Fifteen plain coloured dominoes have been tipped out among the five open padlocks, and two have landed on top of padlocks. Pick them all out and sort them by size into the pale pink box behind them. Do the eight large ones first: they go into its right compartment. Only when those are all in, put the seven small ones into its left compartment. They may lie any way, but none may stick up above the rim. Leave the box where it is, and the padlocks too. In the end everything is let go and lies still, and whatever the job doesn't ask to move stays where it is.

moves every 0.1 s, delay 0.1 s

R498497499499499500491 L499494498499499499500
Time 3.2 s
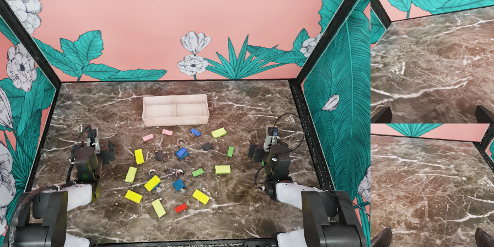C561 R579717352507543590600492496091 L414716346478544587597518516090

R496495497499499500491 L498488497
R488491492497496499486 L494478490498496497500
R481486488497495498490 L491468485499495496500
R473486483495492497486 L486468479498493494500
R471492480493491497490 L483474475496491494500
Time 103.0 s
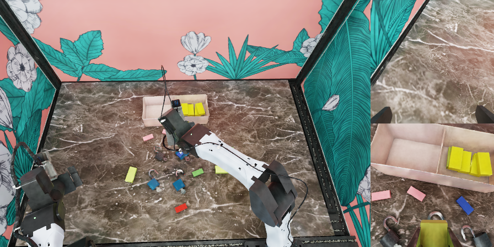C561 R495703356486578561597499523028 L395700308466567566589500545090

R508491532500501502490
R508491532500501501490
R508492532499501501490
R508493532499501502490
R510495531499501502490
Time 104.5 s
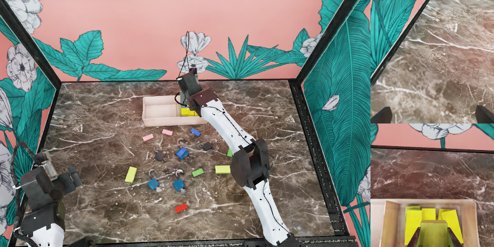C561 R509710395499577563600498504028 L395700308466567566589500545090

R499518506499498502490
R497517505499498502490
R497517503499498502490
R497515503500498502490
R497512503500498502490
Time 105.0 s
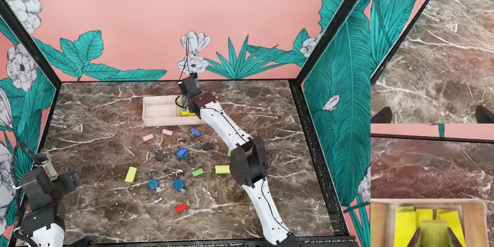C561 R509717396500579562600497504028 L395700308466567566589500545090

R497509504501498503490
R497505505501498503490
R497504504501498503490
R495499504501497503490
R492499502501497503490
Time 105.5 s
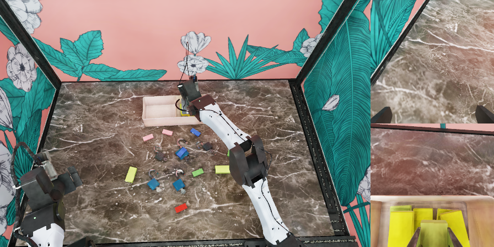C561 R509721395500579561600496504028 L395700308466567566589500545090

R493499502501497503490
R494499502500497503490
R496499503500497503490
R495497502500497503490
R495497502500497503490
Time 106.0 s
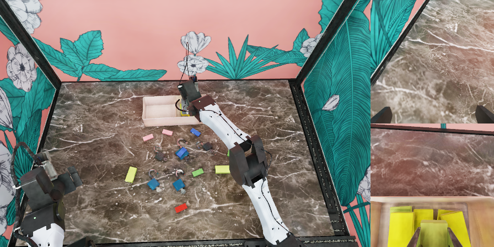C561 R509721396500579562600497504028 L395700308466567566589500545090

R495497502500497503490
R495497502501498502490
R496497502
R497497503
R499497502
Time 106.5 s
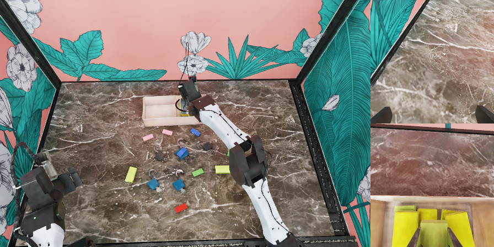C561 R508721396497579561600499507028 L395700308466567566589500545090

R499498501
R500498501
R500498501
R500498501
hold
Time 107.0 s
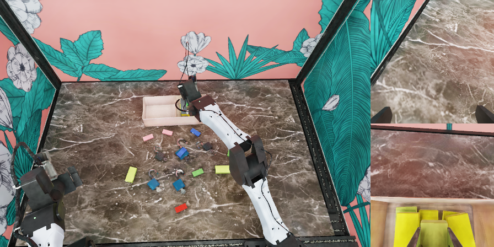C561 R507721396497579562600499507028 L395700308466567566589500545090

hold
hold
hold
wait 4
R501501499499500500514
R501501499499500500512
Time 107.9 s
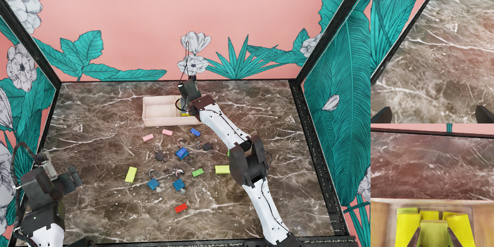C561 R507720396496578562600499507030 L395700308466567566589500545090

R501502499499500500508
R501503498
R501503498
R501503498
R499490496500499500500
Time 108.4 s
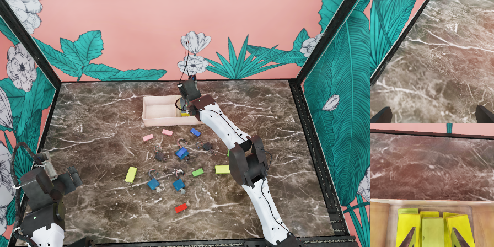C561 R507720396496578562600499507039 L395700308466567566589500545090

R497477495502499501500
R497463491503499502500
R498449487504498502500
R504442480504494502500
R508441474504489501500
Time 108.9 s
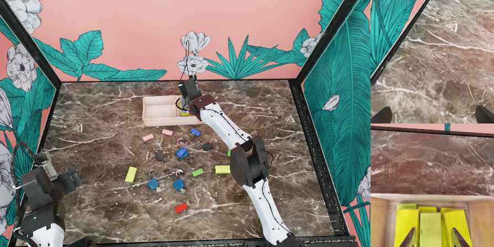C561 R509715394497579561600498508039 L395700308466567566589500545090

R511452469503485501500
R511463470503482501500
R509474470503479501500
R509478472503478501500
R507479472504476501500
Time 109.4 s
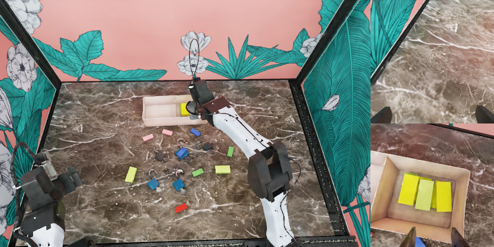C561 R514708380488582557597496525039 L395700308466567566589500545090

R505478471505474502500
R504480470505473502508
R505481470505472502508
R505484470504471501509
R505487469504470501505
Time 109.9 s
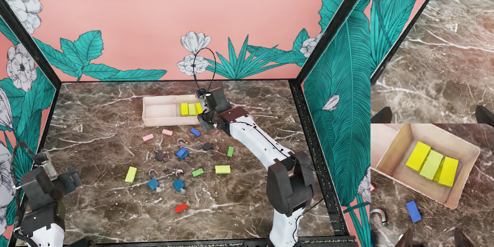C561 R521707368475583549586495551047 L395700308466567566589500545090

R505490467503470501507
R505492465503469501500
R505494464502469501500
R506496461501469500500
R507499459500469500500
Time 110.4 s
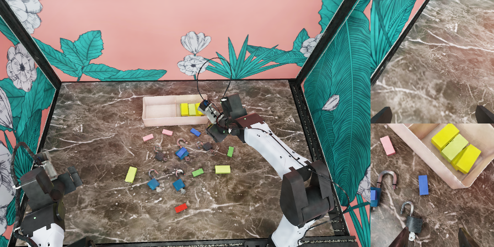C561 R526708357461584538562494578054 L395700308466567566589500545090

R507501457499470499500
R507503456499470500500
R507504454498471500500
R508505454498472500500
R509505454497473500500
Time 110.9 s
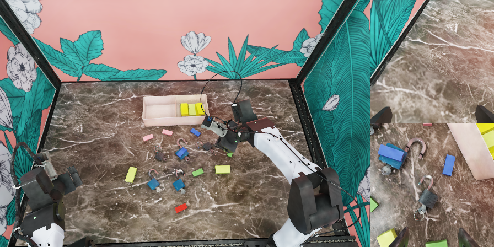C561 R532711345455587522533493594054 L395700308466567566589500545090

R509509454497474500500
R509512453496475501500
R508515455495478501500
R506513460495482502500
R504510465496485502500
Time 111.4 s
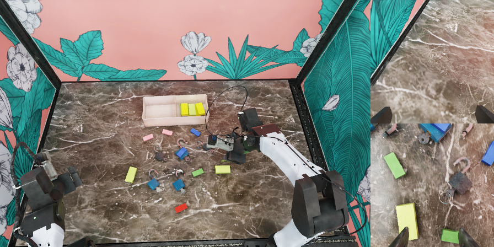C561 R537717334455589509510495599054 L395700308466567566589500545090

R502505472496489503500
R499505477496492503500
R498505482496495503500
R497508482496496503500
R497509483496497504500
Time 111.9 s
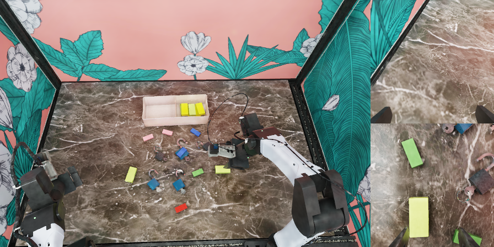C561 R539720329455589503499496600054 L395700308466567566589500545090

R496510484496497504500
R496510485495497504500
R496511486495497503500
R496510486495498503500
R496508485495498503500
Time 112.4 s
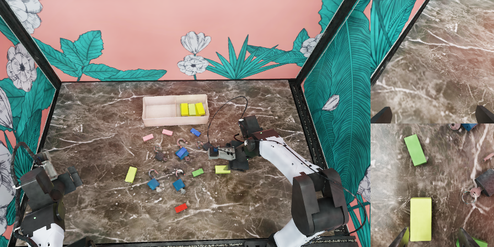C561 R539723329455589502497496600054 L395700308466567566589500545090

R497506486495499503500
R497504486495499503500
R497504486494499503500
R497504485494499503500
R498504487495499503500
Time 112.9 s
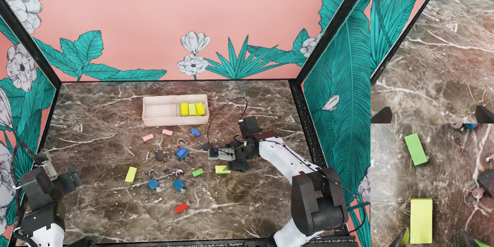C561 R538724328454589501496497600054 L395700308466567566589500545090

R498503490496499502500
R499501494
R499499497
hold
hold
